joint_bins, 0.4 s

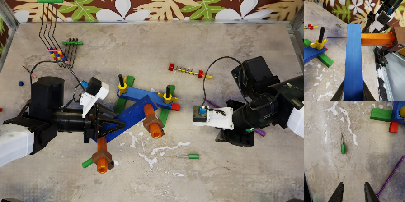R joints 20 75 57 -61 -15 -61, 218 -174 131, 6 30 -95, 99 -13 2, 32. L joints -14 80 31 8 66 8, 239 84 149, 6 -96 -26, -84 -19 50, 22. Camera -6 -5 720, 48 1 -88, 1 -100 -1

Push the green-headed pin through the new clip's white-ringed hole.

152 136 103 163 131 146 86 128 128 128 128 128 127 0
